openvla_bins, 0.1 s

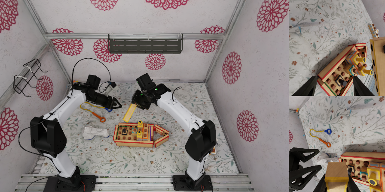R -51 39 812, -49 25 83, 79 54 30, 31. L -159 54 854, 71 34 62, 62 12 -78, 61. Camera 890, -1 -63 -77

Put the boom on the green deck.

126 131 126 125 131 122 0 123 128 135 132 126 134 168
